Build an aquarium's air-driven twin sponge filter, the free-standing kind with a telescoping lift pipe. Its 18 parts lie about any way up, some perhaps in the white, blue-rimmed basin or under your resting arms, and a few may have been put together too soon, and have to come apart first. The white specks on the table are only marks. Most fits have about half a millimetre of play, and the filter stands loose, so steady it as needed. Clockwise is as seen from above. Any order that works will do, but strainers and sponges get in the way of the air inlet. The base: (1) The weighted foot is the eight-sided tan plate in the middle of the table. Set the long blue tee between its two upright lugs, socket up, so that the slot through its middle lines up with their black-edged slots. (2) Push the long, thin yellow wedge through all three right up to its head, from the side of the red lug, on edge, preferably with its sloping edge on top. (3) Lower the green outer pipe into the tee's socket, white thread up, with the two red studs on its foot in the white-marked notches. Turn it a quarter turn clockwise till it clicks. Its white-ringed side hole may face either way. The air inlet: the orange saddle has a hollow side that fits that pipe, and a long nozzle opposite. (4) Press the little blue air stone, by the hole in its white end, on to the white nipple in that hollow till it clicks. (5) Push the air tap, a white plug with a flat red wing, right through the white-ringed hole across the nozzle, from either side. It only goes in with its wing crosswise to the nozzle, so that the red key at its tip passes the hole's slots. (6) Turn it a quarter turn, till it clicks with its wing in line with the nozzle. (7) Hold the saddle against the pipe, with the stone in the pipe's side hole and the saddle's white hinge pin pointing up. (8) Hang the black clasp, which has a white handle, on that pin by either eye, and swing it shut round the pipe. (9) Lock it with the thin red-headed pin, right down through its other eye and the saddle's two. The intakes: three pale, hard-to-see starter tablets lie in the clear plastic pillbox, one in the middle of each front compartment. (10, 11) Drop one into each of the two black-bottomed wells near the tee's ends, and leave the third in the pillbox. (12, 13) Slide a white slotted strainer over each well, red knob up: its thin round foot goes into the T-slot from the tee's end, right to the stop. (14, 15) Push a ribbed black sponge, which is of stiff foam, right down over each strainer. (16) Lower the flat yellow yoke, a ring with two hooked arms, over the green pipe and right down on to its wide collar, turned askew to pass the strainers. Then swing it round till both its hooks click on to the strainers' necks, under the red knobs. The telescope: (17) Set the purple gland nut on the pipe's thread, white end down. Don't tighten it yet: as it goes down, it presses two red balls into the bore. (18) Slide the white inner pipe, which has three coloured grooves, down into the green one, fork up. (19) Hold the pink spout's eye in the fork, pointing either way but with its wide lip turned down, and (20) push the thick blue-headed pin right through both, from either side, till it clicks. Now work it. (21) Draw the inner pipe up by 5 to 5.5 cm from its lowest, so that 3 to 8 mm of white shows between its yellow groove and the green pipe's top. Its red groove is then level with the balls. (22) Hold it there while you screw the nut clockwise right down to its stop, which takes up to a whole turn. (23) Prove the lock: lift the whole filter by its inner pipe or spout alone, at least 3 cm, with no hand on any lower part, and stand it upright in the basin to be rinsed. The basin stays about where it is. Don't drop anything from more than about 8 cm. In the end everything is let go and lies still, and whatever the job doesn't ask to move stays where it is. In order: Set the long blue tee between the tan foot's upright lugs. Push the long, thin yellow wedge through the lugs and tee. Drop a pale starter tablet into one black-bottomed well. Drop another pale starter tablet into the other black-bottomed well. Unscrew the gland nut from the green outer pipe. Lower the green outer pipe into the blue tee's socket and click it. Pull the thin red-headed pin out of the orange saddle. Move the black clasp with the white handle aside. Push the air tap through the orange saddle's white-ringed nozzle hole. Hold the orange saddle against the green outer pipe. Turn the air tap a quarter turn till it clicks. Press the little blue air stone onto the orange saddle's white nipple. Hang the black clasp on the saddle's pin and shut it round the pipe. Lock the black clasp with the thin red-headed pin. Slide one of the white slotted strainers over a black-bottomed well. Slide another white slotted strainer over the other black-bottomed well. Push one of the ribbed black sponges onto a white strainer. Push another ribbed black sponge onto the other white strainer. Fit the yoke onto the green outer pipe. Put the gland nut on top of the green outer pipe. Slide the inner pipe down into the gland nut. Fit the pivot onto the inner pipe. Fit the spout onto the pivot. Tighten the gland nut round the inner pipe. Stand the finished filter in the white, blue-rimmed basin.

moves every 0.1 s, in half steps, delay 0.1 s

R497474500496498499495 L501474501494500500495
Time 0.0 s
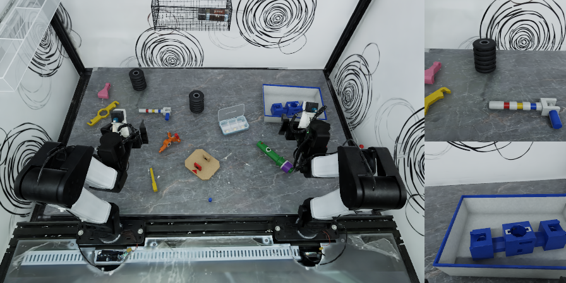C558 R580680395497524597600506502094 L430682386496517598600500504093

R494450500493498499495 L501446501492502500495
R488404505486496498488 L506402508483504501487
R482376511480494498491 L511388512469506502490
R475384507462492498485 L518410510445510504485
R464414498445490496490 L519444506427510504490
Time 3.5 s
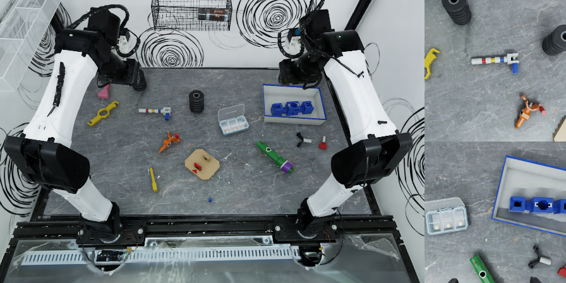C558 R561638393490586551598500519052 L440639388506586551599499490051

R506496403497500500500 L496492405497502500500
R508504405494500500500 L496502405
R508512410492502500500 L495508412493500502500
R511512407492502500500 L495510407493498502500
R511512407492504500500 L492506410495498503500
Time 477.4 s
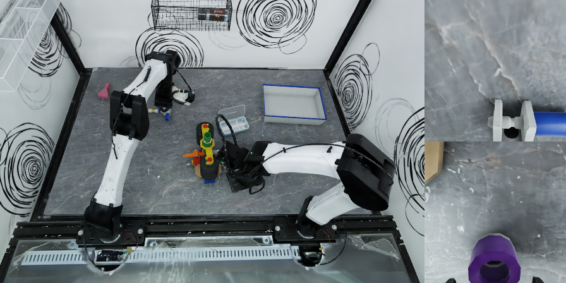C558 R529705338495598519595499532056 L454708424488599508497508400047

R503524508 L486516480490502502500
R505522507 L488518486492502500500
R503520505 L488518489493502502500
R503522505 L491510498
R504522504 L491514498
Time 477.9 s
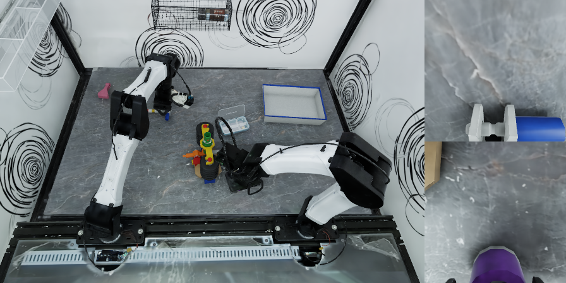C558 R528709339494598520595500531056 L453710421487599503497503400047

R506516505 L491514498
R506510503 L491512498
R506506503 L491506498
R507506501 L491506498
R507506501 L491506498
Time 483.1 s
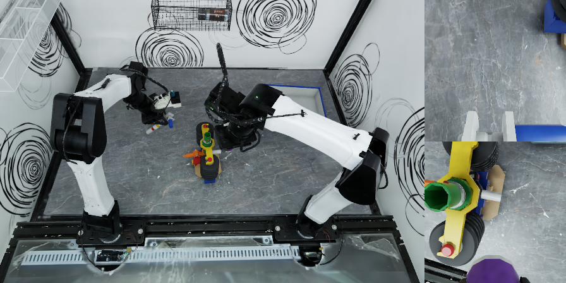C558 R513660352485596525594507533038 L463690390553584513521502402025

R480478517498494496490 L541462469517498454490
R478480518498494496490 L540462461517498451490
R477482517 L533470457513500458490
R480488514500496497490 L536460451515502457490
R482490511498496496490 L540454453517504454490
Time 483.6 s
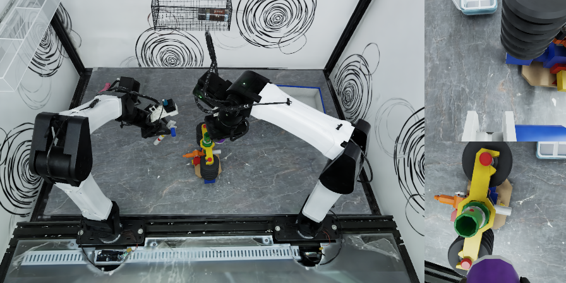C558 R509658356486596524594505533038 L467686380568571519524502403025

R482488511 L534464450515504457490
R481494512498496496490 L535464443512508457490
R484498512497496495490 L535464440512510457490
R484496512498496496490 L533468439511510461490
R484500512497496495490 L533466433509512460490
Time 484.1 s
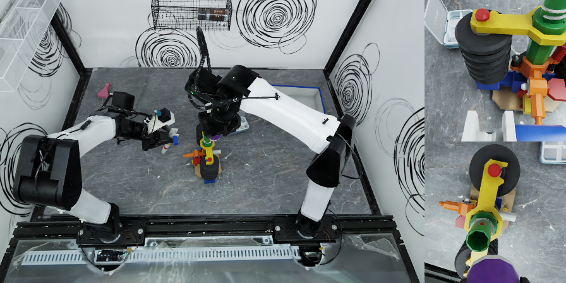C558 R504658359489597522594503533038 L472681366582553520523502403025

R486502509497494495490 L533464439509512463490
R486502509497494495490 L532468440508514464490
R492502506498496496490 L529472453505512470490
R493500505497496497490 L525476460504512474490
R495498503 L521478465503512476490
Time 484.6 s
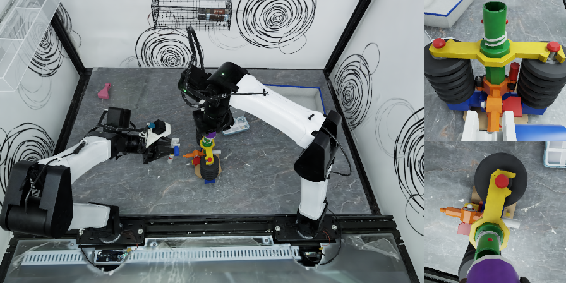C558 R502660361492598520594501534038 L475677357590539519520501402025

R493498505499496499490 L521482465502512477490
R493500505 L519484466502512480490
R493498505498496496490 L518484471502510483490
R495498503 L516484474503510484490
R495498503 L514486472502510486490
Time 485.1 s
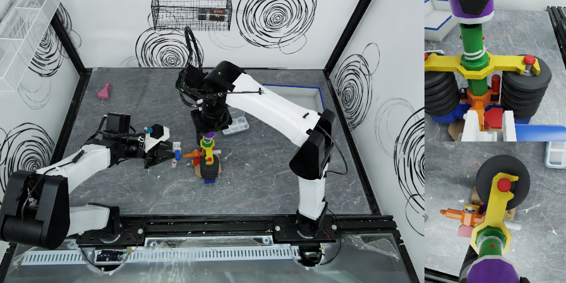C558 R500661362492598519594501534038 L477675352593533516517500401025

R499500501 L514490472501510484490
R497498500 L513492474501510487490
R496496502 L512492481502508489490
R496496502 L509492487504508490490
R497494500 L508494488502506491490
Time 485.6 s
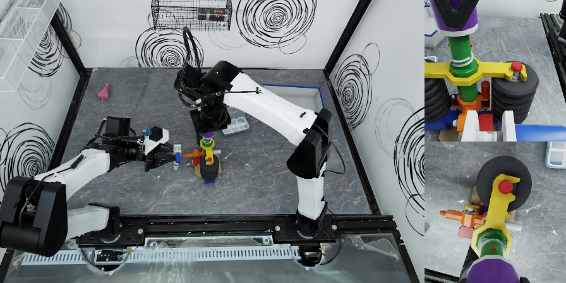C558 R500662362493598518594500534038 L478674350594529514515499401025

R499494501 L508496488502506491490
R499494501 L508498488501506493490
R499496501 L505496491503506494490
L504494496504504496490
hold
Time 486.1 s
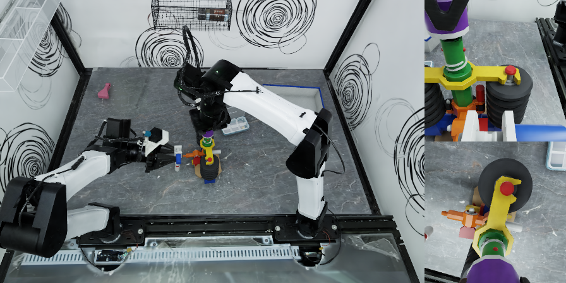C558 R500661362493598519594500535038 L479674348596527512513499401025

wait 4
R499502499
R496504496
R496508496
R497512497
R500516500
R500518500
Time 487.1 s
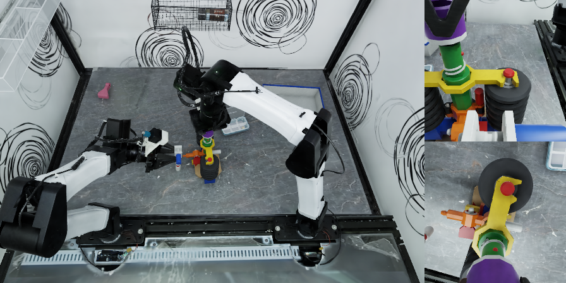C558 R500662362493598518593500536038 L479673348596525512512500401025

R500516500
R497512500
R499512499
R500512500
R501512499
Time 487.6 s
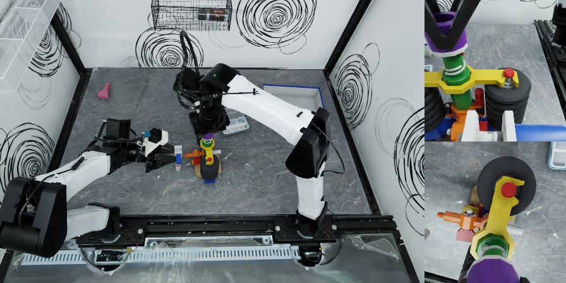C558 R500665362494598517593499536038 L479673348596525512512500401025

R500508500
hold
hold
R501496499
R503496497
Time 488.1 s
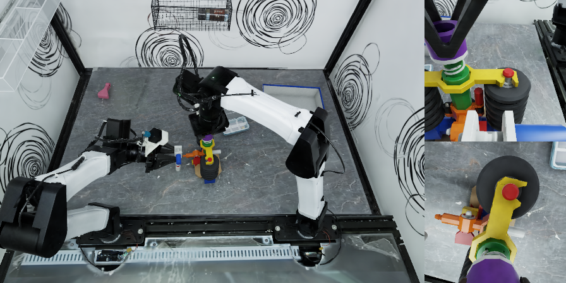C558 R500667362495598517593499536038 L479673348596526512512499401025

R501494499
R501488499
R500486497
R501490499
R501496499
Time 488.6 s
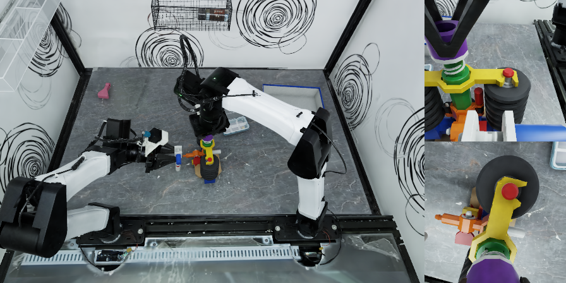C558 R500666362493598519594500535038 L479673348596526512512499401025

hold
R501504499
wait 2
R500506500
R500510500
R499516499
R499518499
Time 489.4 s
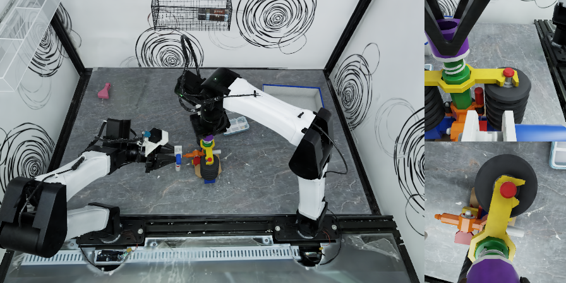C558 R500667362494598518594500535038 L479673348596526512512499401026

R497512500
R497506500
R497502500
R499504499
R499504499
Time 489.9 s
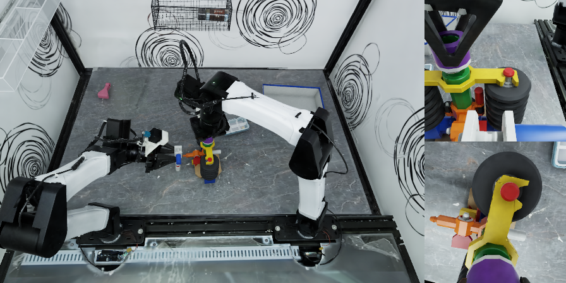C558 R500670362494598518594499535038 L479673348596526512512499401026

R499504499
R499504499
hold
hold
R499494499
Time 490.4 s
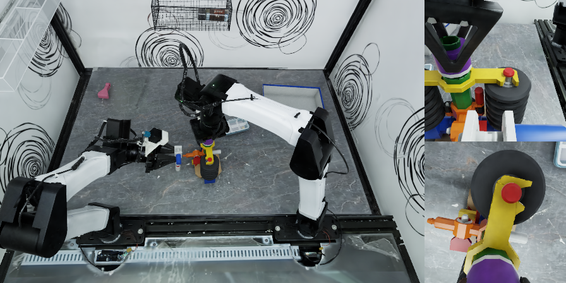C558 R500672362494598518594499535038 L479673348596526512512499401026

R499494499
R499494499
R500496500
hold
hold
hold
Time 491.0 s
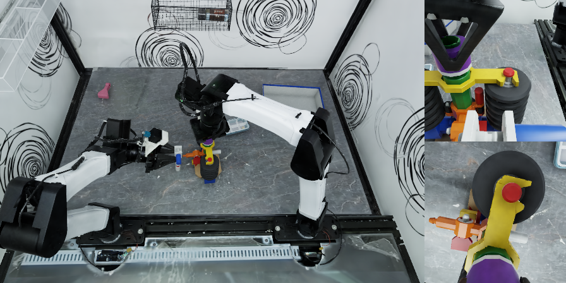C558 R500671362493598519594500535038 L479673348596526512512499401026

hold
R500500500500500500517
R500500500500500500517
R500500500500500500513
hold
hold
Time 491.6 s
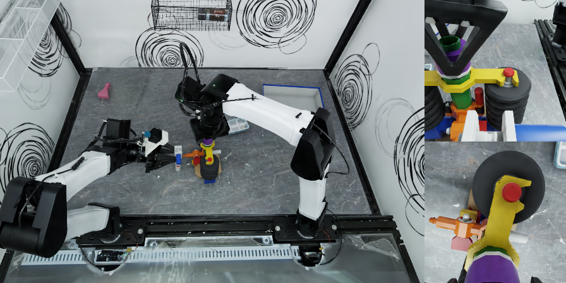C558 R500671362493598519594500535053 L479673348596526512512499401026

hold
R504486496500500497500
R509472490498500496500
R508450488501502501500
R505438488503506508500
R501444490511512521495
R498452493516516533495
R502464491521522540492 L501482499496502499490
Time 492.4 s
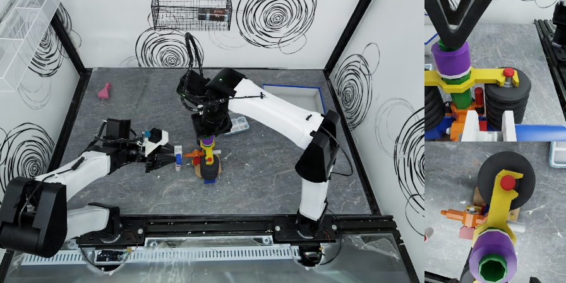C558 R502661359487596523595506532049 L479673348596526512512499401026

R501472493522526544495 L504466496493502499490
R496476496522528547492 L507434501496504496490
R491474498524528548495 L512410508500504494490
R488478505519524539500 L510422507500504494490
R488476505519524539495 L513424506498504493490
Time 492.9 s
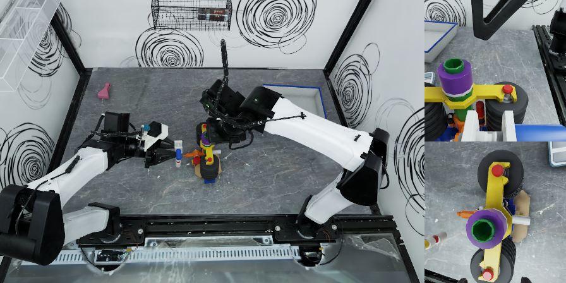C558 R507657354468587537595526520040 L480663349596525511511500401026

R489476506519526539495 L514424505497504495490
R495484503516522533500 L515426508498504493490
R494476500517524534500 L519416515501504493490
R494472500519526539500 L524416516501504493490
R493480502516524533500 L522428514500502494490
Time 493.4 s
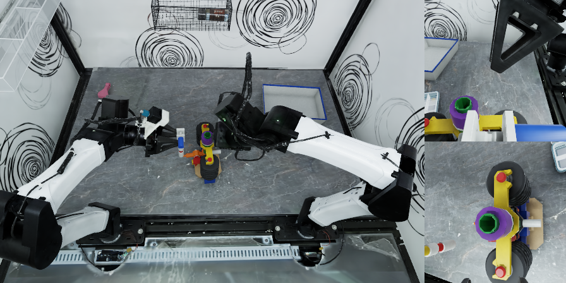C558 R508655351458576549590542513035 L484650351597522509509501400026

R496478499515526535500 L530432524500502494490
R494478495515526537500 L536436532497500495490
R493486496511522529500 L530448532
R493482493513522530500 L530450535504498496490
R488478495515526535500 L532454537504498496490
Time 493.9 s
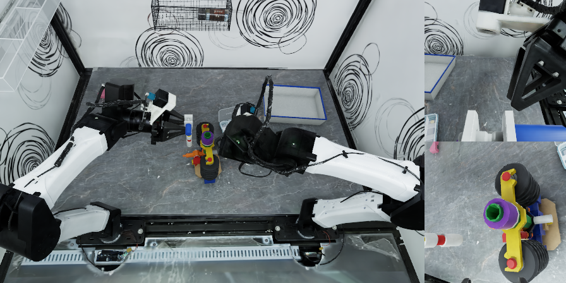C558 R509652346451564559582557507035 L489640353598519506506499400026

R489484488515524535500 L542458540505498494490
R491480492513524536500 L543460542505498494490
R492478503511522529500 L533468535507498495490
R492482512507518519500 L529474534507498495490
R492486515505514512500 L526480531505498494490
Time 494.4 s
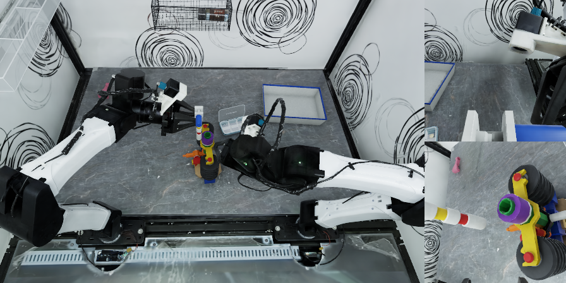C558 R508651342447552567572569503035 L496636357598518504505498400026

R494492513505508507500 L526490528504498496490
R492496509504506504500 L523492526504498496490
R492498509 L518492524507498495490
R492502506 L515492522507498495490
R495506503 L514498520507498495490
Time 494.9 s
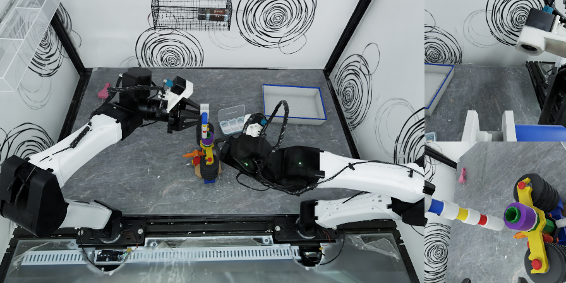C558 R508649343448549570570571502035 L500637359599517503504497400026

R496506502 L514504520505498497490
R499506499 L512506519504498498490
R499502499 L509506516
L506504514
L505502512
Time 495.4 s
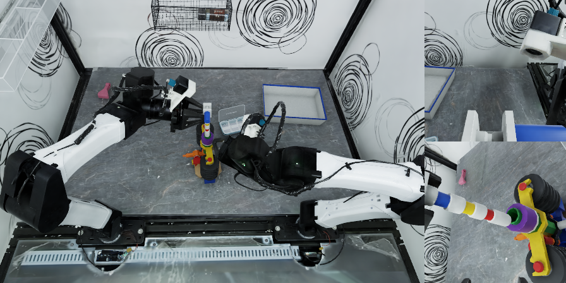C558 R508650344449549570570571502035 L501638360599516503503497400026

L503502511
L502502510
L502500507
L502500504
hold
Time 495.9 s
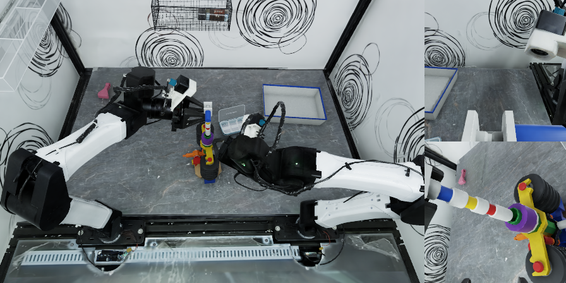C558 R508650344449549570570571502035 L502638362599515504504499400026

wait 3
L500502500
L500504500501500501490
L500510500500498503490
L501514499500498506490
L501518499
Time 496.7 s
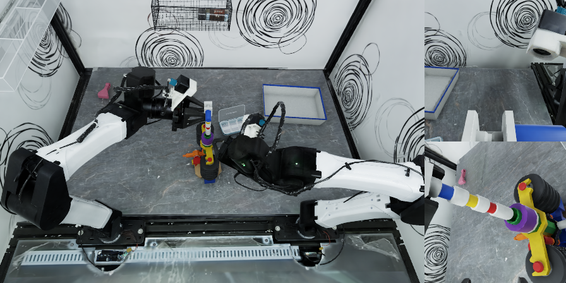C558 R508650344449549570570571502035 L502638362599516505505499400026

L499520499
L497522497
L497524497
L499526499
L499522499
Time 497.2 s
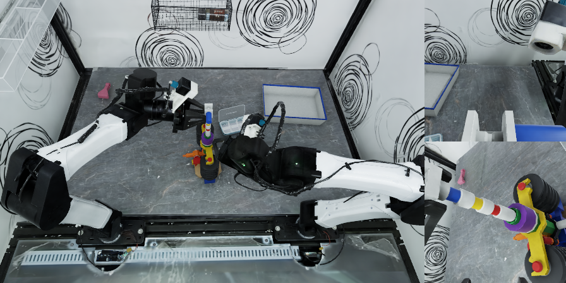C558 R508650344449549570571571502035 L502640362598517505505499400026

L499516499
L499512499
L499506499
L499506499
L499508499
L499506499
L499506499
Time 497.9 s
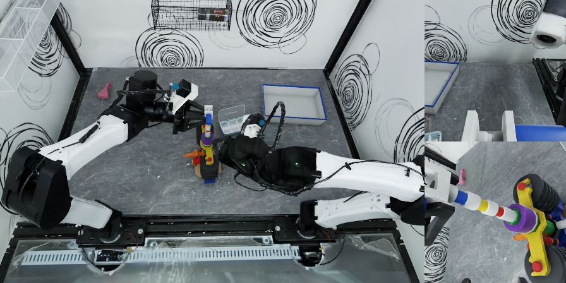C558 R508650344449549570571571502035 L502642362598518505506499400026

L499504499
hold
hold
hold
hold
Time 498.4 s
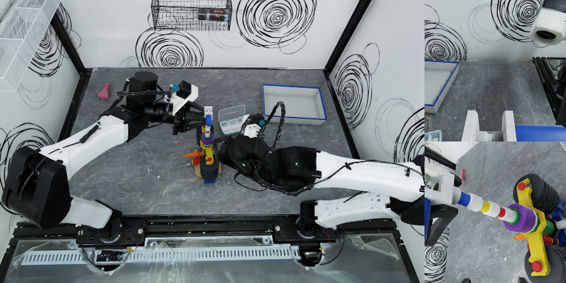C558 R508650344449549570571571502035 L502643362598518505506499400026

L500504500
L500508500
L499516501
L497520503
L499522501
L500520500
L500524500
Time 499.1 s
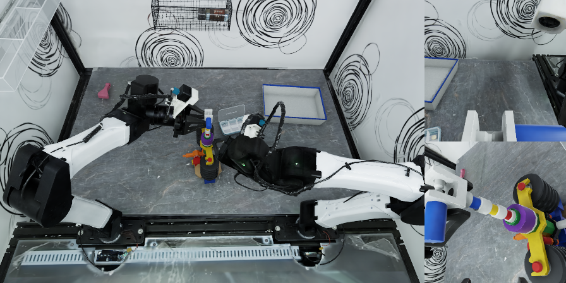C558 R508650344449549570571571502035 L502647362598518505505499400026

L500526500
L500528500
L500526500
L499526501
L499530501
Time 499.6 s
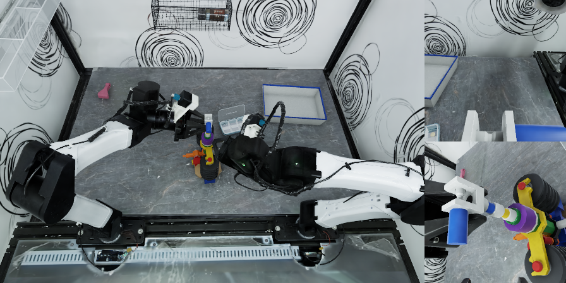C558 R508650344449549570571571502035 L502652362598518505505500400026

L499530501
L499528501
L497526500
L497522500
L497518500
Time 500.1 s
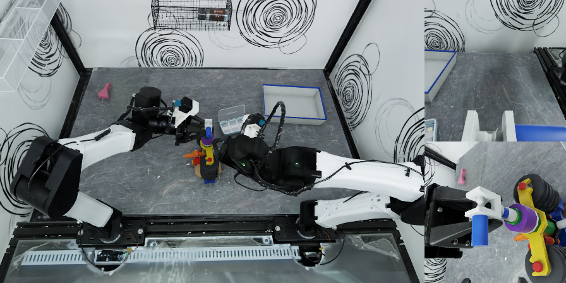C558 R508650344449549570571571502035 L502658362598518505505500400026

L499520501
L499520501
L499520501
L499514501
L499508501
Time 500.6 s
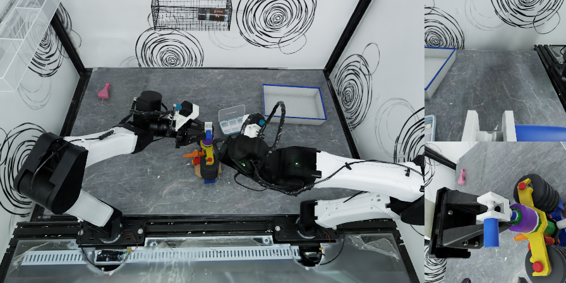C558 R508650344449549570571571502035 L502661362598518505505500400026

hold
hold
hold
R495508512500500503500
R487514523500500506500
R478522534502500510500
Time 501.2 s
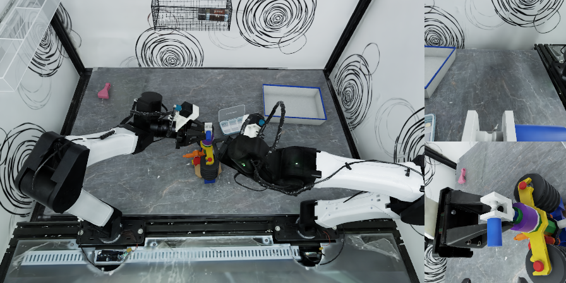C558 R507649344448549570570572502035 L502662362598518505505500400026

R475532537503500508500
R473534533503498508500
R478520521503498508500
R481512518503498508500
R484512515503498508500
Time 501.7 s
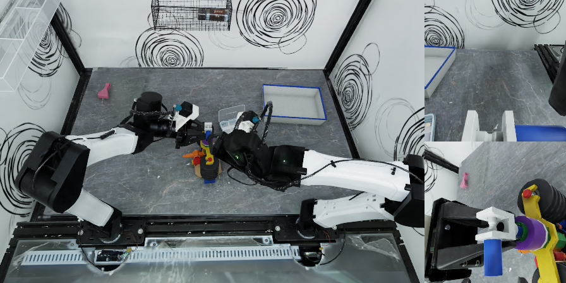C558 R503653350446546571567574503035 L502662362598518505505500400026

R488518516502498507500
R491522516
R493518510
R491518510
R491520510
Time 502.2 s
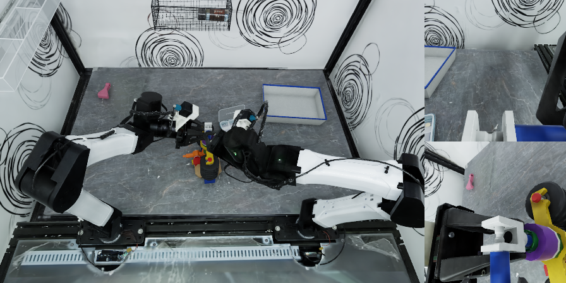C558 R501654353445543571564576504035 L502662362598518505505499400026

R494524513
R496522510
R500518506
R501516501
R503516503
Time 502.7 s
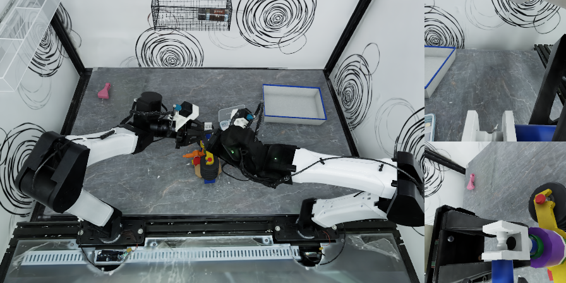C558 R500655354444543571564577504035 L502662362598518505505499400026

R504518501
R504518501
R504514501
R501504501
hold
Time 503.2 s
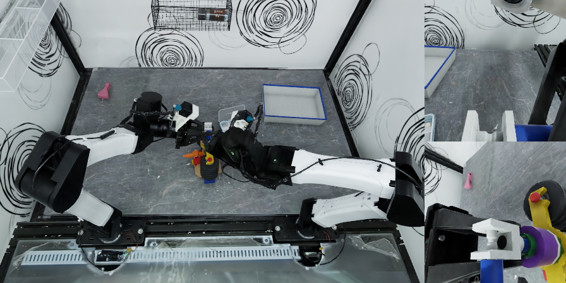C558 R500657354445544571565576503035 L502662362598518505505499400026

hold
hold
hold
hold
R500502500500500500472
R500502500500500500472
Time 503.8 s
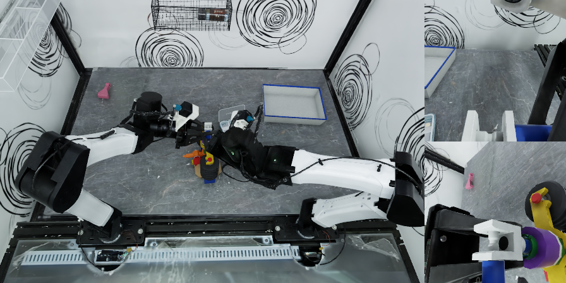C558 R500657354444543571564576504021 L502662362598518505505499400026

R500502500500500500486
R500500500500500500493
R500500500500500500493
R500500500500500500493
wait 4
R500500494
R498500490
R499500483
R502500480
R503500476
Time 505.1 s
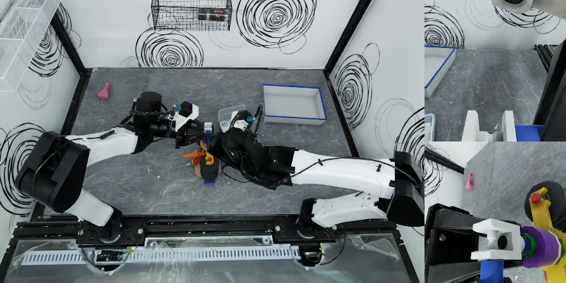C558 R500657354445543572565576504015 L502662362598518505505499400026

R503500473
R503500470
R504500469
R504502469
R503500470
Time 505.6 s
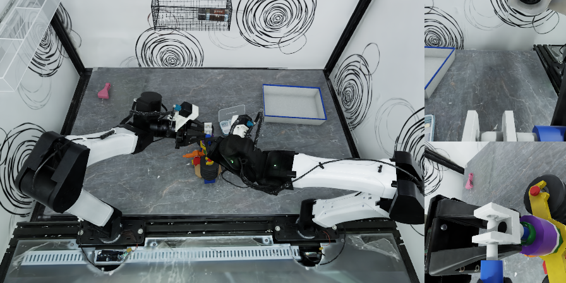C558 R500657350445543572565576504015 L502661362598518504504500400026

R504500477
R504500477
R503500476
R503500479
R504500477
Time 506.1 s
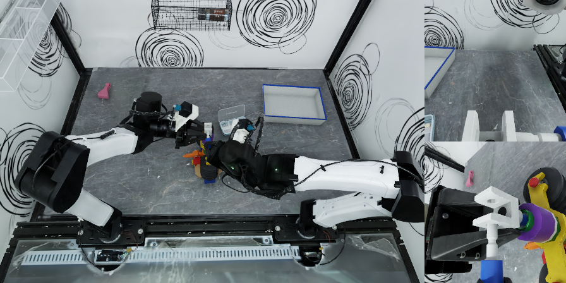C558 R500657347445543572565576504015 L502662362598518504504500400026

R504500477
R506500481
R509496490
R513494498
R513494498
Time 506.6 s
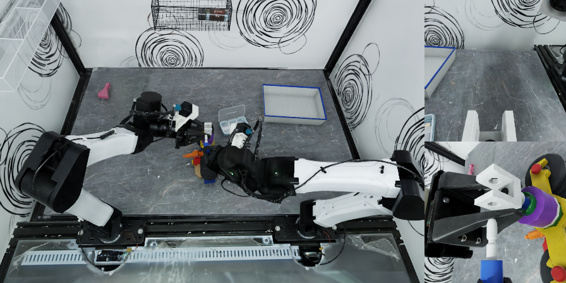C558 R499658344444544570565576505015 L502662362598518505505499400026

R513494498
R510494498
R508496500
R506498500
hold
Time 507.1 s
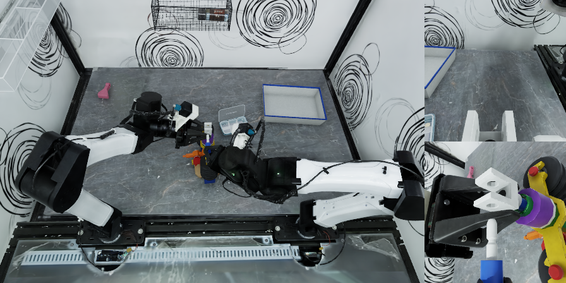C558 R500658344445543571564576504015 L502662362598518505505499400026

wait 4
L500502500
L500506500
L500508500
L500510500
L500510500500498500517
L500510500500498500517
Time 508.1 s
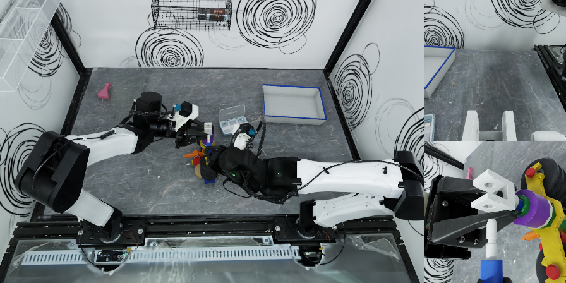C558 R501658344445543571565576503015 L502662362598518505505499400027

L499508501501498501513
L499500504
L500500506
hold
hold
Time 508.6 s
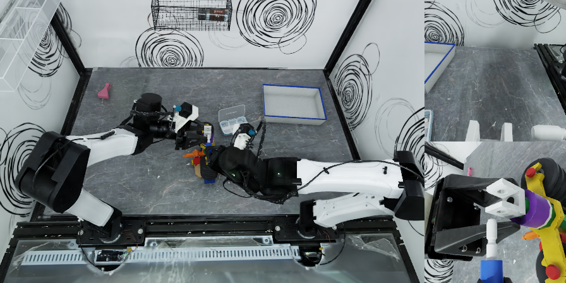C558 R501658344445543571565576503015 L502663362598519505506497400041

hold
hold
hold
L484502494496502502500
L464504486487504502500
